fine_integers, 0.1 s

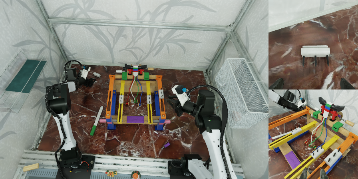R 264 -175 296, 59 72 -37, 78 -63 0, 17. L 575 347 42, 76 -35 -55, -42 -91 -1, 79. Camera -155 -23 967, 57 3 -82, 6 -100 0
26416,-17519,29605,-20482,-9755,-13835,1716,57466,34731,4203,25402,-5675,13707,7946

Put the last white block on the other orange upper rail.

26415,-17519,29599,-20497,-9739,-13833,1658,58276,33965,4868,26097,-5756,12570,8000
